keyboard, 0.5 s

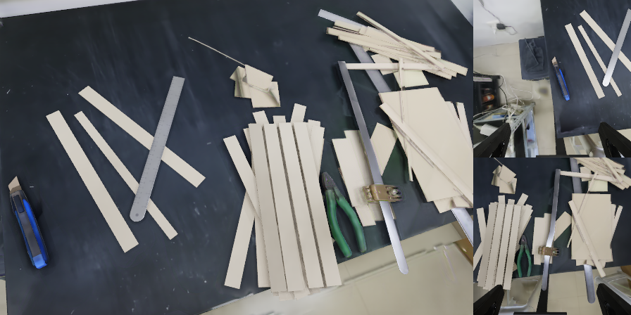R 368 295 215, -10 89 45, 98 0 22, 95. L -307 305 82, -9 89 45, 98 0 20, 92. Camera 599, 10 89 44, 99 -11 0

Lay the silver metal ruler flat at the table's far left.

L> d76 f76 w63 k8 e8 l1 x20
